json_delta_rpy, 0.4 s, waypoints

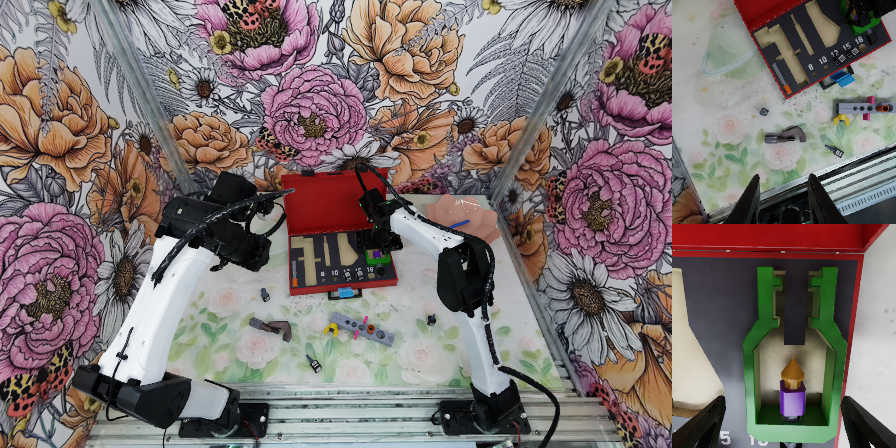R 453 -84 67, 23 4 -97, 13 -99 -1, 87. L 257 215 312, 36 -15 -92, -40 -91 -1, 34. Camera -137 54 881, 65 -1 -76, -1 -100 1

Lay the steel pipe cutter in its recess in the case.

{"right": {"position": {"x": -79.8, "y": 81.6, "z": 73.4}, "rotation": {"roll": 6.1, "pitch": -12.9, "yaw": 18.8}}, "left": {"position": {"x": -4.6, "y": 1.2, "z": -7.0}, "rotation": {"roll": 1.3, "pitch": 3.0, "yaw": -0.5}}}
